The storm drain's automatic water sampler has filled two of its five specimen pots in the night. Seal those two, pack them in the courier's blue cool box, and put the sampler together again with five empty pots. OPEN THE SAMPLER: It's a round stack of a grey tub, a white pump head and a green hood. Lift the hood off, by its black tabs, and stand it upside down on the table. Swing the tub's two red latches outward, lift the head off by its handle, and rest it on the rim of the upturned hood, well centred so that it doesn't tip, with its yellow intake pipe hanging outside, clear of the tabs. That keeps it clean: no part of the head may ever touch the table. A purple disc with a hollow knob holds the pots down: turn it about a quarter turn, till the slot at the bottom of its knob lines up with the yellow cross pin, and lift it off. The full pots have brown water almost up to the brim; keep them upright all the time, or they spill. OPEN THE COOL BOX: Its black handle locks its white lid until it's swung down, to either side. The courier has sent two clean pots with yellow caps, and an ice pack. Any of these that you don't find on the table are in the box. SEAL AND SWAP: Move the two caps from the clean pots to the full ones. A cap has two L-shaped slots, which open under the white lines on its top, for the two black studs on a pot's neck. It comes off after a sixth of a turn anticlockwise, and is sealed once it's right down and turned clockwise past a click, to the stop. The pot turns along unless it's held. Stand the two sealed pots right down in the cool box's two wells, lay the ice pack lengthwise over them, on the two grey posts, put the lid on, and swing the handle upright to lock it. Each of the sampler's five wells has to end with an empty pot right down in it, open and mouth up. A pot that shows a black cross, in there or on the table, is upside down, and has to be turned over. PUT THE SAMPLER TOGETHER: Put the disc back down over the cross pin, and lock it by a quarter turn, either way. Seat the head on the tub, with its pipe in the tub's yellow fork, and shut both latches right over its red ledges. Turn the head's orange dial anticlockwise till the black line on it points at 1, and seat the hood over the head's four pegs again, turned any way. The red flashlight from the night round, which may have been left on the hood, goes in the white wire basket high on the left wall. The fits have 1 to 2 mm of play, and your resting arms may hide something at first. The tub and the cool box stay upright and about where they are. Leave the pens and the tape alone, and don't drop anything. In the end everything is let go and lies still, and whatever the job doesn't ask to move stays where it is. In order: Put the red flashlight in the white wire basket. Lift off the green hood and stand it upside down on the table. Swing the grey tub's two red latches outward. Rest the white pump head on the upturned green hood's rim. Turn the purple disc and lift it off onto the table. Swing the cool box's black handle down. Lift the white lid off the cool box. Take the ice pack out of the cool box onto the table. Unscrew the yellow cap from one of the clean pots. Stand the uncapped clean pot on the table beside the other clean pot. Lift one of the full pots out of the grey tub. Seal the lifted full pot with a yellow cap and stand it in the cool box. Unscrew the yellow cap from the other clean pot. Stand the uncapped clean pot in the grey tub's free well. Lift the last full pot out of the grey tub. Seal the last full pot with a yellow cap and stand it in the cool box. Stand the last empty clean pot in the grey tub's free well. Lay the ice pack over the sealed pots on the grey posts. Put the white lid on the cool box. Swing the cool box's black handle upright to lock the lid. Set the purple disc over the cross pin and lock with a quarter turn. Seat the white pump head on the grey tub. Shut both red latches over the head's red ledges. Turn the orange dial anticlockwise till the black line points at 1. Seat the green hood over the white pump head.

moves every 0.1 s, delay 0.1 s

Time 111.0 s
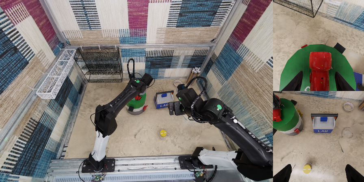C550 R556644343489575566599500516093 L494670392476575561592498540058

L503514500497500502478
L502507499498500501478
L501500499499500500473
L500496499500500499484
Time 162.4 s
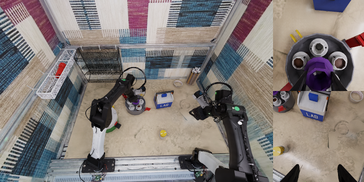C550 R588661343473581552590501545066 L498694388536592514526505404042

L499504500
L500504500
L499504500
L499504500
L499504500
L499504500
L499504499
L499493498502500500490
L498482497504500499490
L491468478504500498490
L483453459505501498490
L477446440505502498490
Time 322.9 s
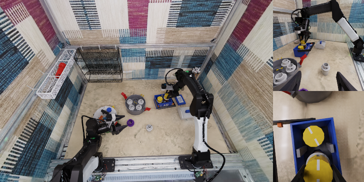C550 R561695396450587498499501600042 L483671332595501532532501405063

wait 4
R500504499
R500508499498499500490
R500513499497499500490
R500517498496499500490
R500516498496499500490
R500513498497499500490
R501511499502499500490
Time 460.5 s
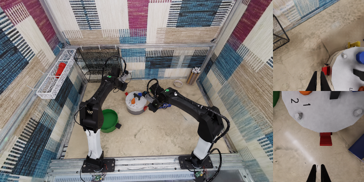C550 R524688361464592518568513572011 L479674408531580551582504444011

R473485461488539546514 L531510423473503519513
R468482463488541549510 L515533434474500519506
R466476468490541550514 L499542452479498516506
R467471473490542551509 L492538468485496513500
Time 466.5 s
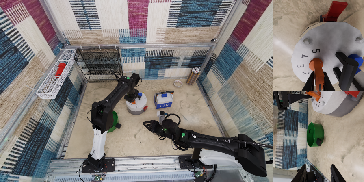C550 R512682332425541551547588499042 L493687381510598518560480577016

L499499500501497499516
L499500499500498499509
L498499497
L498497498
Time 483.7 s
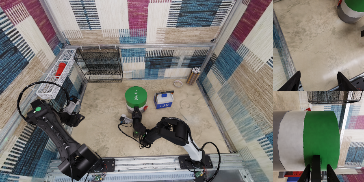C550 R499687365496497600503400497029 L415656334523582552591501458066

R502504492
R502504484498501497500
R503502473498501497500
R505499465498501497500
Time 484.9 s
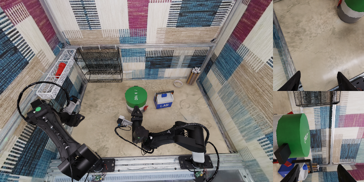C550 R498666352495496600507400497066 L415656334523582552591501458066

R505490495498502493500
R505490495498502495500
R505492496499502496500
R506493496499502497500
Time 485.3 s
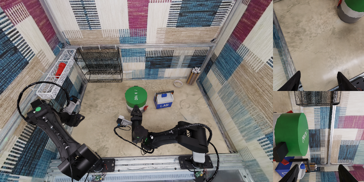C550 R498664351495497600504400497068 L415656334523582552591501458066

R506494497499502497500
R505494497499502497500
R505494497499502497500
R505494496499501497500
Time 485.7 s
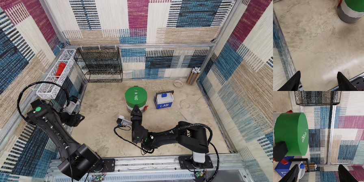C550 R498664351495497600503400498068 L415656334523582552591501458066

R504495497
R503497498
R502501499
R501504500
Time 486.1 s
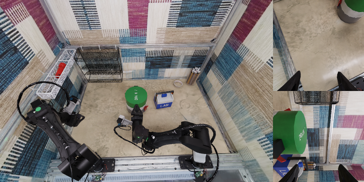C550 R499662350496498600502400498068 L415656334523582552591501458066

R501503500
R500503500
R501502500
R501502500
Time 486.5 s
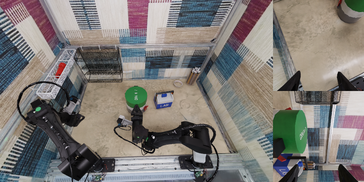C550 R499662350496498600500400498068 L415656334523582552591501458066

R501502500
hold
hold
hold
hold
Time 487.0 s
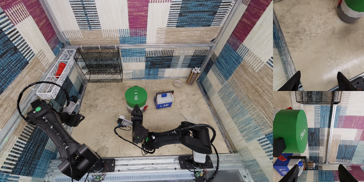C550 R500663350496499600500400499068 L415656334523582552591501458066

hold
hold
hold
hold
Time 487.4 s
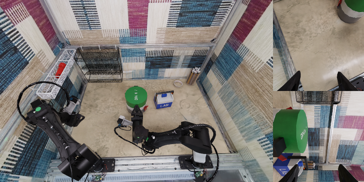C550 R500663350496499600500400499068 L415656334523582552591501458066

hold
hold
hold
hold
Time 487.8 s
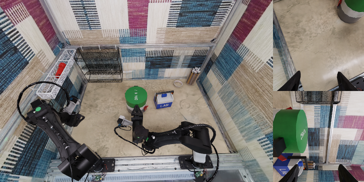C550 R500663350496498600500400498068 L415656334523582552591501458066

hold
hold
hold
hold
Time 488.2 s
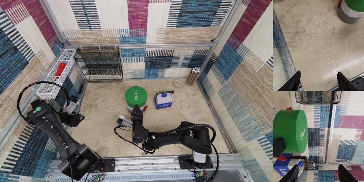C550 R500663350496498600500400498068 L415656334523582552591501458066

done
